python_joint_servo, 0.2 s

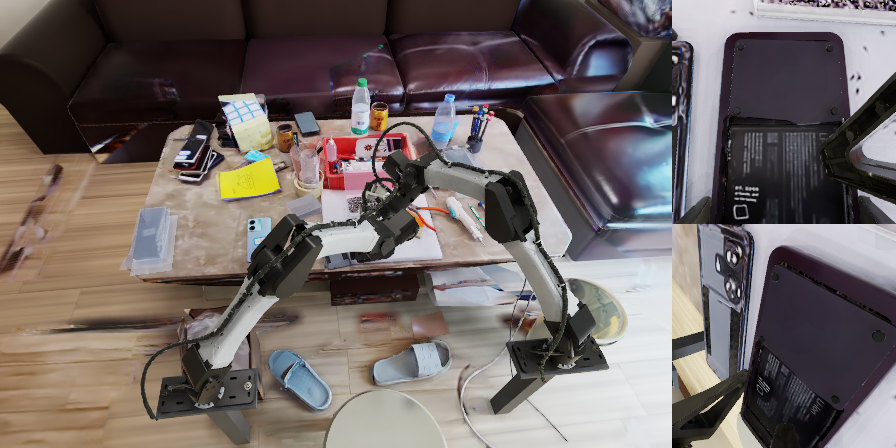R joints 32 145 125 -58 -42 13, 385 -24 54, -24 65 -72, 30 -66 -69, 0. L joints -59 137 107 -40 -35 -59, 351 -2 33, 63 7 -77, 10 -100 -1, 74. Camera -296 152 901, 64 -7 -76, -10 -99 0
right.servo_j([0.563, 2.533, 2.175, -1.016, -0.738, 0.229])
right.gripper.move(0.000)
left.servo_j([-1.037, 2.400, 1.864, -0.707, -0.619, -1.027])
left.gripper.move(0.074)

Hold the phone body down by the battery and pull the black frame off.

right.servo_j([0.582, 2.558, 2.130, -0.932, -0.769, 0.261])
left.gripper.move(0.033)
